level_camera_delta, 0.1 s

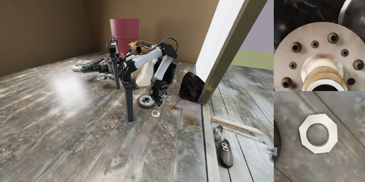R 189 616 680, 16 99 6, 35 0 -94, 91. L -352 622 1731, -4 90 42, 99 -1 12, 59. Camera 789, 0 58 82, 100 0 0

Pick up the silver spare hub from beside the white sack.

R500500500500500500501 L501443504505501501501
